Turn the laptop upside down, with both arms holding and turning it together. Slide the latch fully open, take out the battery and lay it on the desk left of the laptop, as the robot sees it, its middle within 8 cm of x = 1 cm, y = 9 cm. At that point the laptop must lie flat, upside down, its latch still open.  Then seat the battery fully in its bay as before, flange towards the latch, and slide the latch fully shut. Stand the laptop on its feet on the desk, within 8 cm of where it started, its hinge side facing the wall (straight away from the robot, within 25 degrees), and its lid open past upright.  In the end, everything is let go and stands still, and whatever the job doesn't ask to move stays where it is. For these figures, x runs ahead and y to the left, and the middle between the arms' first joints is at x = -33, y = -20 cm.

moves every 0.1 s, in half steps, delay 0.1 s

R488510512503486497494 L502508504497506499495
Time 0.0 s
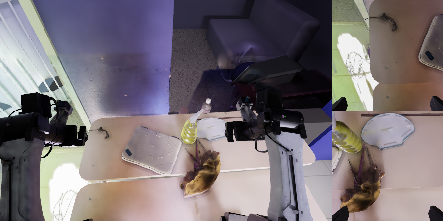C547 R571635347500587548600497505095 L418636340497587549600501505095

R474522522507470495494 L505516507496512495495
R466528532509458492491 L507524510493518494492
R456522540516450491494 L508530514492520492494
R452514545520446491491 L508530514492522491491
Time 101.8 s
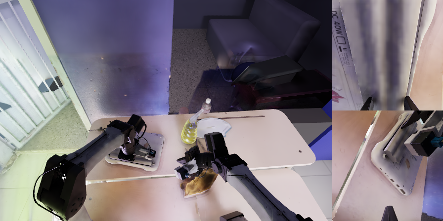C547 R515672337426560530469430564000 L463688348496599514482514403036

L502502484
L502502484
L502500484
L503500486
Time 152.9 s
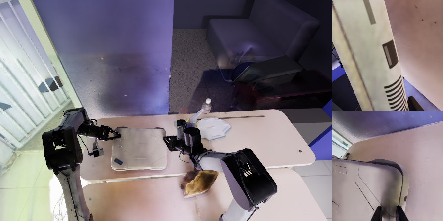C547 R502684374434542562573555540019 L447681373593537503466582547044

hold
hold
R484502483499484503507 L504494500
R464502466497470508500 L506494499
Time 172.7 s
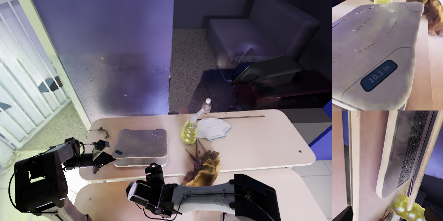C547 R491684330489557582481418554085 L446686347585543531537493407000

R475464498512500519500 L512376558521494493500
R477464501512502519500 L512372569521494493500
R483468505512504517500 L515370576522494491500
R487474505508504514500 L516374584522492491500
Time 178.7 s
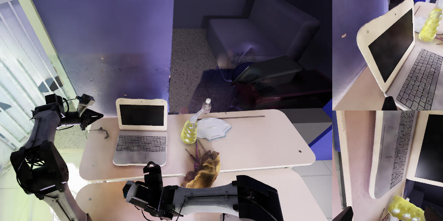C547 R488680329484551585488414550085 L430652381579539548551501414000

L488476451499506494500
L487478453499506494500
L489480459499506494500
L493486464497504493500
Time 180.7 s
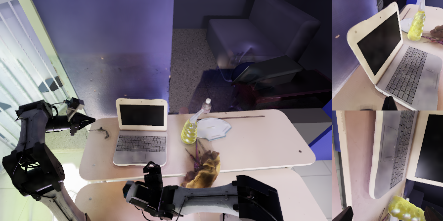C547 R488680329484551585488414550085 L426648371582537544548500412000

hold
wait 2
L500500500500500500540
L500500500500500500540
L500500500500500500540
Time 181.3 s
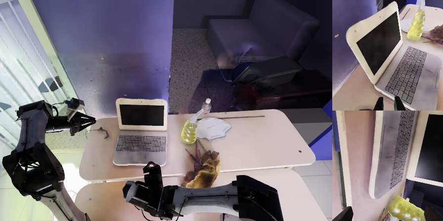C547 R488680329484551585488414550085 L426648371582537544548500412043

L500500500500500500540
L500500500500500500540
L500500500500500500530
L500500500500500500514
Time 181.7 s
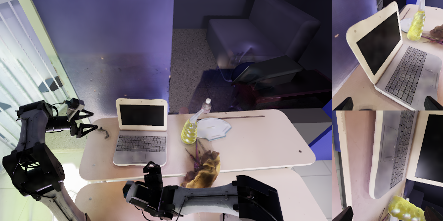C547 R488680329484551585488414550085 L426648371582537544548500412090

L500500500500500500505
hold
hold
hold
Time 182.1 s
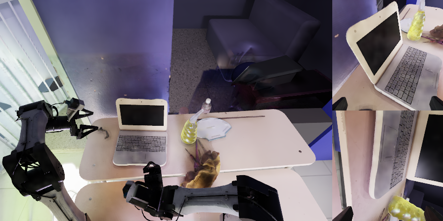C547 R488680329484551585488414550085 L426648371582537544548500412094

hold
hold
hold
hold
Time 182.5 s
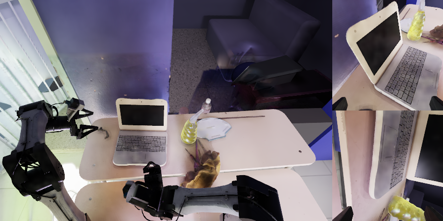C547 R488680329484551585488414550085 L426648371582537544548500412094

hold
hold
hold
hold
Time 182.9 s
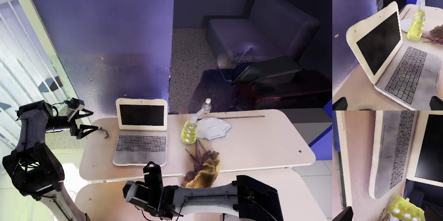C547 R488680329484551585488414550085 L426648371582537544548500412094

hold
hold
hold
hold
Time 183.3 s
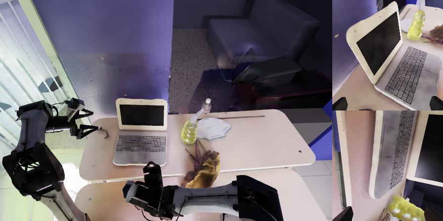C547 R488680329484551585488414550085 L426648371582537544548500412094

done
